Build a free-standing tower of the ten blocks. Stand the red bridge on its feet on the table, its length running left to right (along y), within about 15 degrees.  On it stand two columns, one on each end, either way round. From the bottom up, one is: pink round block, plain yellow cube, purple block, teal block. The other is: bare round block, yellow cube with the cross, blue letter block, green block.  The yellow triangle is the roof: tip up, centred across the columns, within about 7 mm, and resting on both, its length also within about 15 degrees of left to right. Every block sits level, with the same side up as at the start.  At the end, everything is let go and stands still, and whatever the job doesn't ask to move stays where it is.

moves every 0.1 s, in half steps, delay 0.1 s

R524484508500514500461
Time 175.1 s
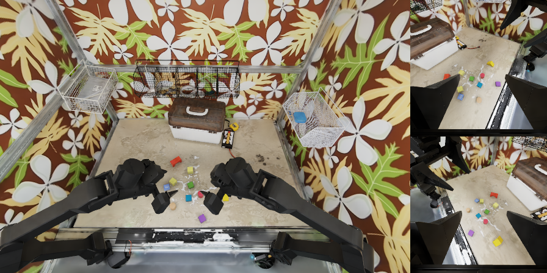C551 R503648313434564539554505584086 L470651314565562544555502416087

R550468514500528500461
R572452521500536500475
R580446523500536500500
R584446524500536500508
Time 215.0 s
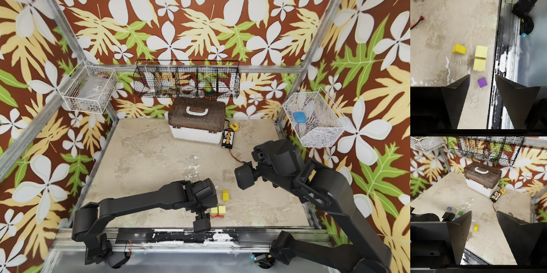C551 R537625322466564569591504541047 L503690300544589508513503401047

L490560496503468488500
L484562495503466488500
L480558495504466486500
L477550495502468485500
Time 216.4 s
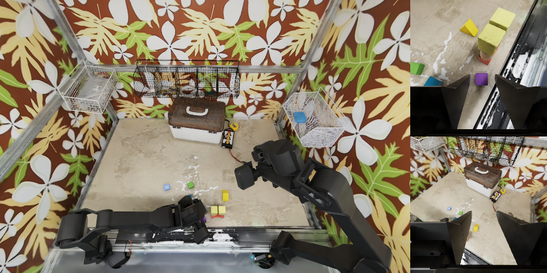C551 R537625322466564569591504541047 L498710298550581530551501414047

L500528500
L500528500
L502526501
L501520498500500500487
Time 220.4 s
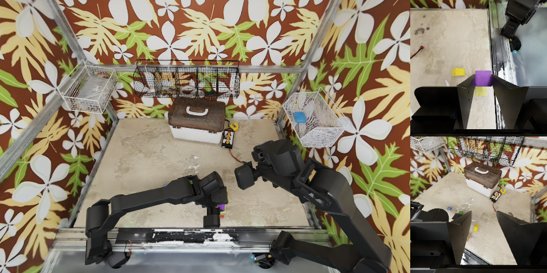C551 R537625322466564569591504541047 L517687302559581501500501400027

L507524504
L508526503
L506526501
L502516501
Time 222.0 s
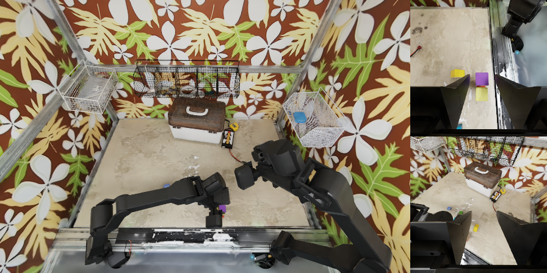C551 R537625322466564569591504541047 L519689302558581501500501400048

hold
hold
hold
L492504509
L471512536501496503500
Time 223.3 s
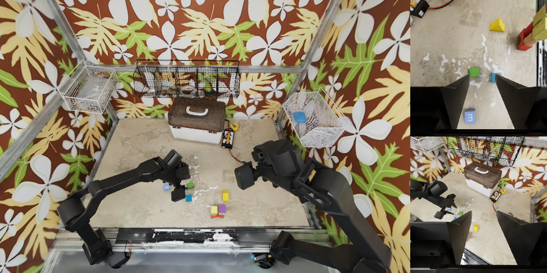C551 R537625322466564569591504541047 L474702334550586512519502402048

L378542511498486503500
L407532502499490502500
L444520499499494502500
L479508496
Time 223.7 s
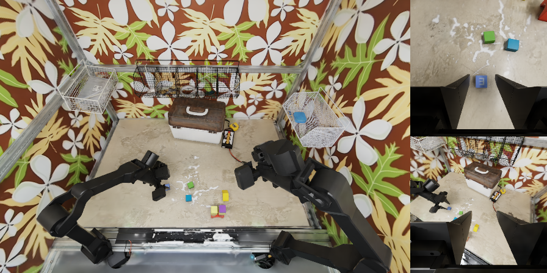C551 R537625322466564569591504541047 L452709336547587515528502404048

hold
hold
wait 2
L503510499
L503522499
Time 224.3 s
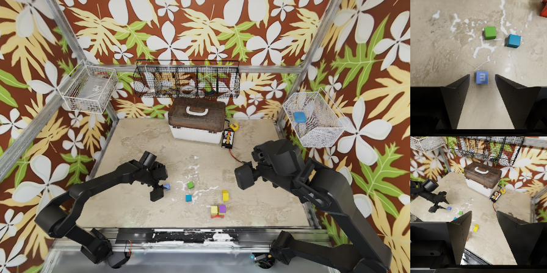C551 R537625322466564569591504541047 L450710336547587515528502404048

L499528502
L499528502
L499528502
L500528500
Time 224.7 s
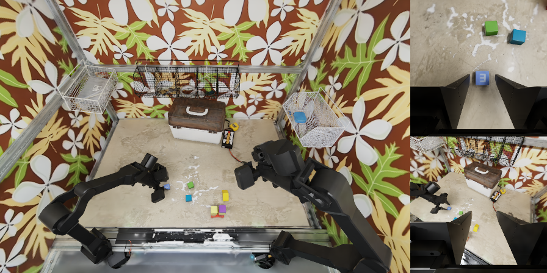C551 R537625322466564569591504541047 L451714336547587515528502404048

L498520499500500500486
L500514500500500500486
L500506500500500500483
L500502500500500500489
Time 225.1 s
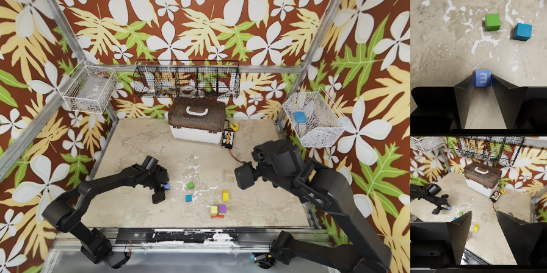C551 R537625322466564569591504541047 L451718336547587515528502404029

L499492502500500500493
L499484502500500500494
L526468488500506500494
L553458472500512500494
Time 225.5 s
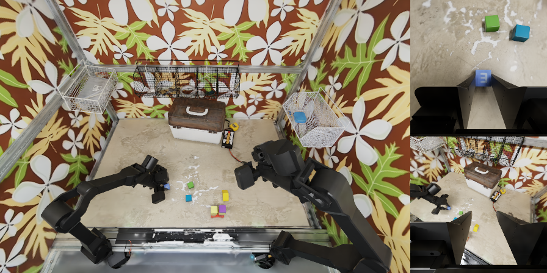C551 R537625322466564569591504541047 L451716335547587514527501404026

L575444459500514500504
L581438453500514500500
L584434451500514500500
L585434454501514498500
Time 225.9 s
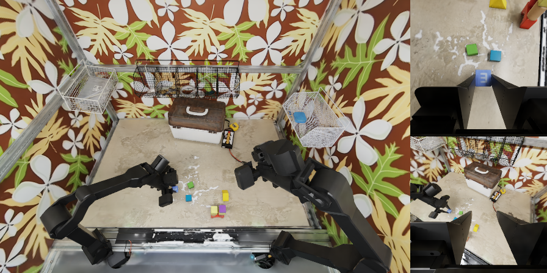C551 R537625322466564569591504541047 L466705327548587510518501402026

L585434454501514498500
L585434454500514500500
L585434454500514500500
L585436454500514500500
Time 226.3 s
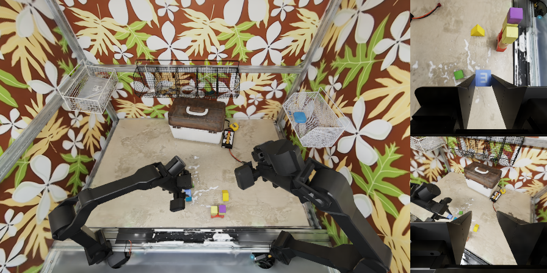C551 R537625322466564569591504541047 L483692318550587505507501400026

L564452464502512501500
L546464475502510501500
L521484492
L507496497
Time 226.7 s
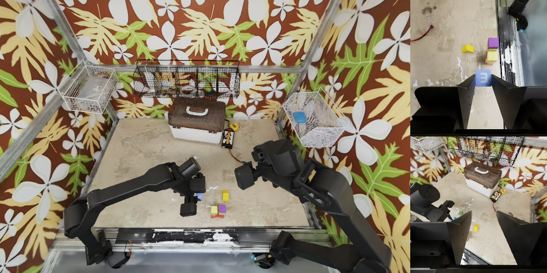C551 R537625322466564569591504541047 L495683311550587501499502400026

hold
hold
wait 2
L534508486
L595524453
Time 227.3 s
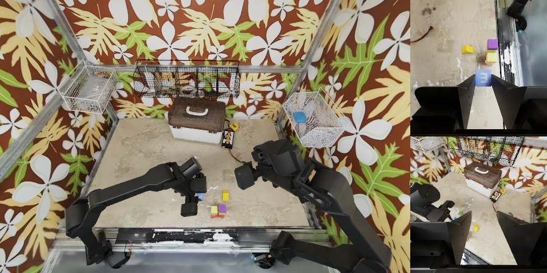C551 R537625322466564569591504541047 L496683311549587501499502400026

L610532436
L562520461
L515506495
L500500504
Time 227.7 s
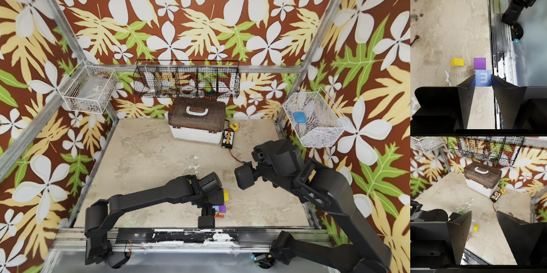C551 R537625322466564569591504541047 L511688302549587501499502400026

hold
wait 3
L499508502
L498516499
L498520499
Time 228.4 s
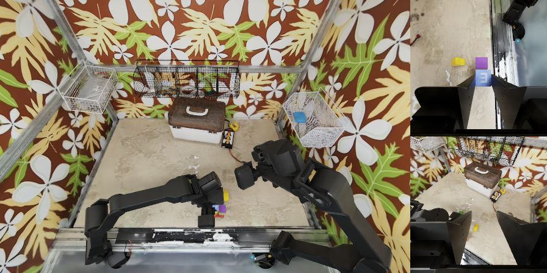C551 R537625322466564569591504541047 L510689302549587501499502400026

L500520500
L500520500
L500520500
L500518500
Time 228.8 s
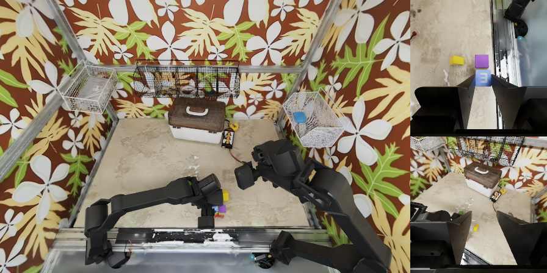C551 R537625322466564569591504541047 L510692302549587501499502400026

L500518500
L500514500
L500508500
L500504500498500499514
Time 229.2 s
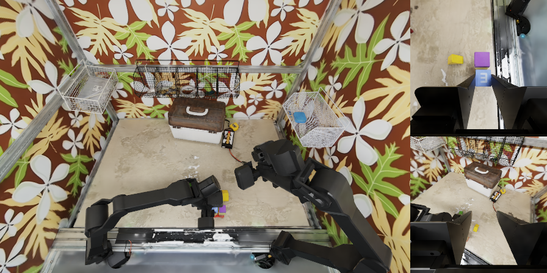C551 R537625322466564569591504541047 L510695302549587501499502400026

L500502500498500499507
L500496500500500500517
L500494500500500500508
L500472500500500500510
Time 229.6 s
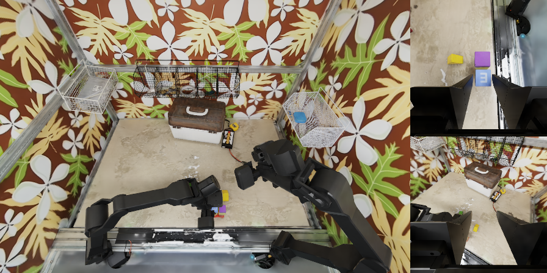C551 R537625322466564569591504541047 L510696302549587501499501400043

L500456500
L488456509501490498500
L475468518501480498500
L481486512500484500500
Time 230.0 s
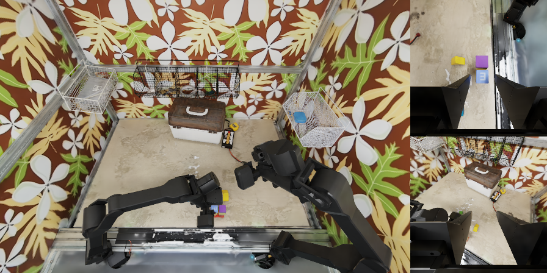C551 R537625322466564569591504541047 L509688303550587503503502400046

L492494505
hold
hold
hold
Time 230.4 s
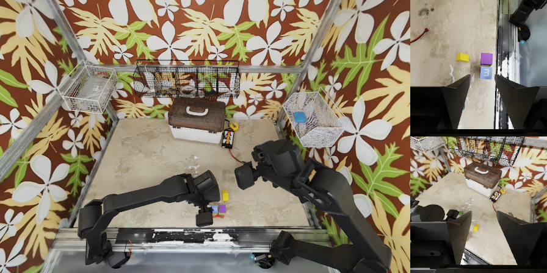C551 R537625322466564569591504541047 L507687304550587506508502400046

hold
L494508506
L478524524
L454544547
L434562561499500502500
L419572563
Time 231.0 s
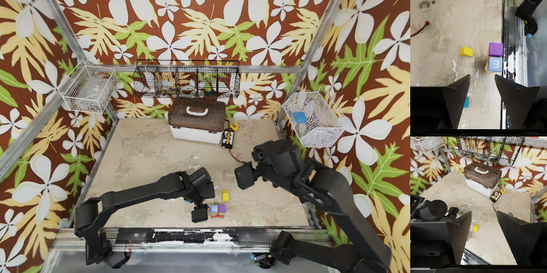C551 R537625322466564569591504541047 L501693310549587506508502400046

L413574554
L412566544
L427554528
L456530515
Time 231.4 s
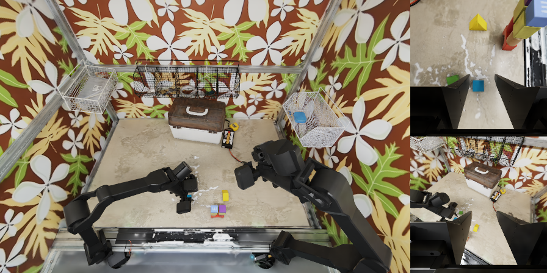C551 R537625322466564569591504541047 L484707321549587505508501400046

L482510506
L496502502
hold
hold
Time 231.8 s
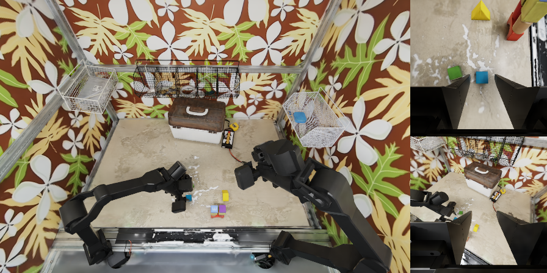C551 R537625322466564569591504541047 L480710322549587505508501400046

hold
L500510500
L500520500
L500528500
L500528500
L501528498
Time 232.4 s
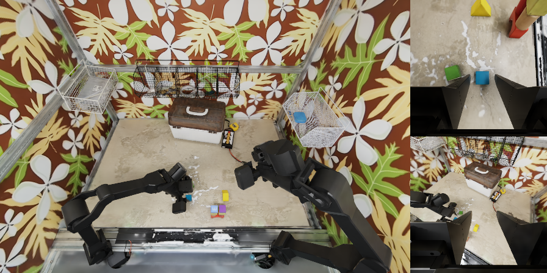C551 R537625322466564569591504541047 L480713322549587505508501400046

L501528498
L500522500500500500487
L499514502500500500488
L499504502501500498483
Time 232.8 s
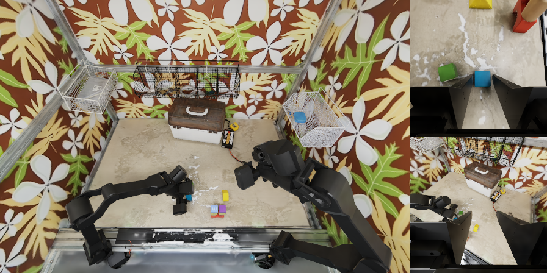C551 R537625322466564569591504541047 L480718322549587505508501400037

L498502499500498500489
L500488500500498500492
L501478498500500500494
L500454500500500500494
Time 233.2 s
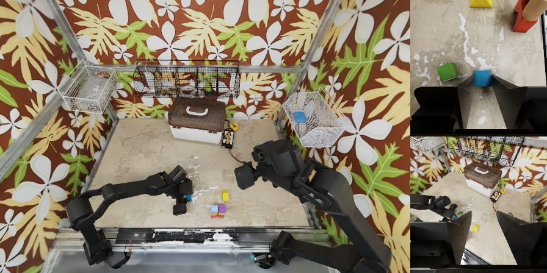C551 R537625322466564569591504541047 L480717322549587505508502400027

L500438500500500500494
L500436500500500500504
L500444500
L523450489500502500500
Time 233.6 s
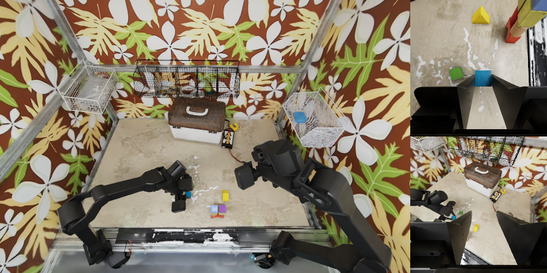C551 R537625322466564569591504541047 L480707322549587505508502400027

L550452477500504500500
L571446464500504500500
L578442461500504500500
L582438459500506500500
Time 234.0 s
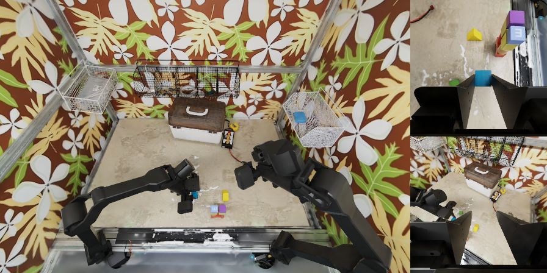C551 R537625322466564569591504541047 L490695317549587504505502400027

L580440458
L581438461500504500500
L582438459500506500500
L562452468
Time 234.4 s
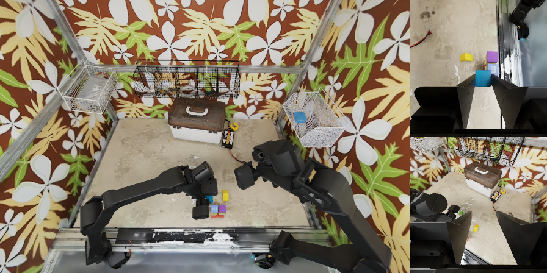C551 R537625322466564569591504541047 L507683308550587502502502400027

L544466478500504500500
L521486492
L507496497
hold
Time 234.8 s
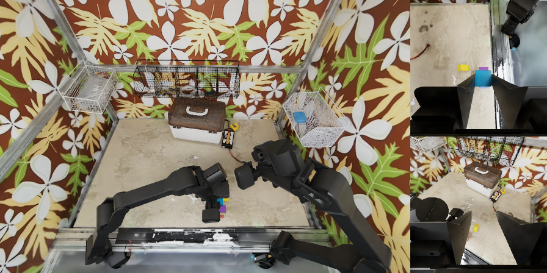C551 R537625322466564569591504541047 L515677304550587501499502400027

hold
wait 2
L504510498
L509518496
L511522493
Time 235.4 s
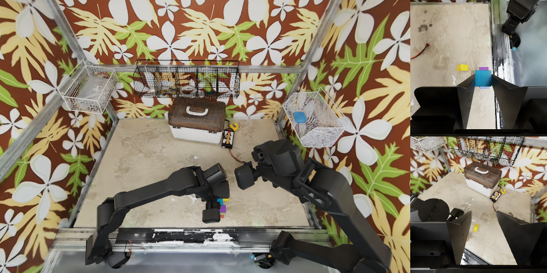C551 R537625322466564569591504541047 L515679304550587501499502400027

L513522494
L512520496
L509522496
L509522496
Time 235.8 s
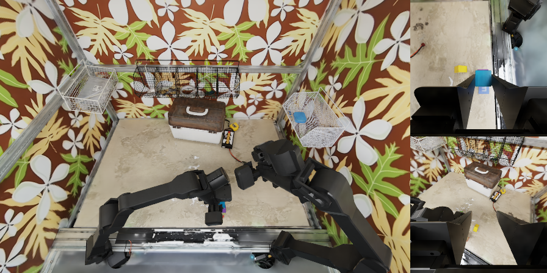C551 R537625322466564569591504541047 L517683303549587501499502400027

L509522496
L507524497
L506526499
L504522498
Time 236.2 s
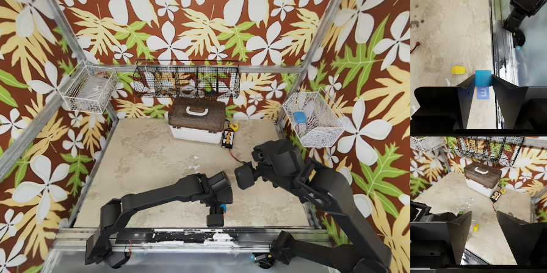C551 R537625322466564569591504541047 L519688303549587501499502400027

L501518498
L500512500
L500508500
L500502500501498498514
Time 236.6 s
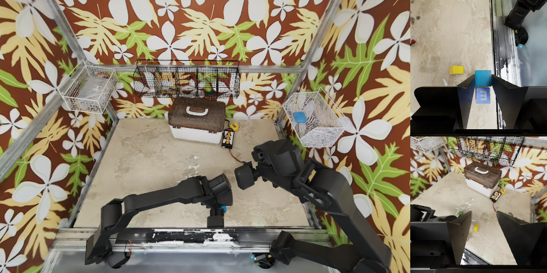C551 R537625322466564569591504541047 L519692302549587501499502400027

L500500500501500498506
L501496498500500500516
L500492500500500500508
L500472500500500500511
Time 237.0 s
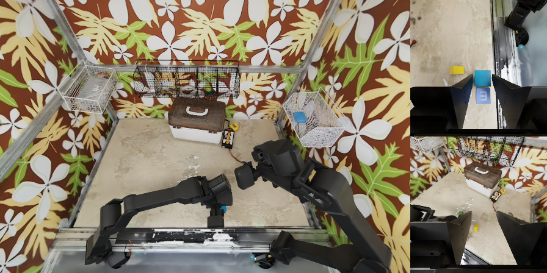C551 R537625322466564569591504541047 L519692302550587501500502400043

L498454499
L477446521499486502500
L453450542499474506500
L466470536499478506500
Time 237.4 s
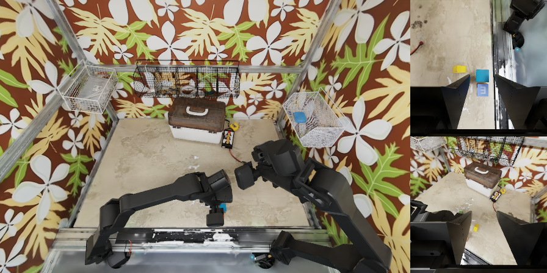C551 R537625322466564569591504541047 L517684304549587503504501400047

L489488510501494503500
L502498497
hold
hold
